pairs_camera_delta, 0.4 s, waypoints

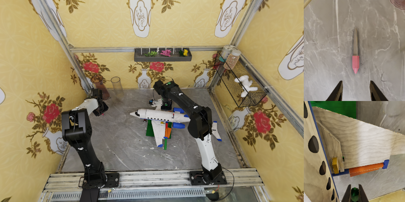R 106 52 864, 14 48 86, 16 -87 46, 11. L -389 82 952, -25 34 91, 72 -56 40, 40. Camera 849, 0 -64 -77

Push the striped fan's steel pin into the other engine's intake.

R: position x=+6 y=+1 z=+1 rotation rx=+0.0 ry=+0.8 rz=-0.8 grip=-3 | L: position x=+0 y=+0 z=+0 rotation rx=+0.0 ry=+0.1 rz=+0.0 grip=+1
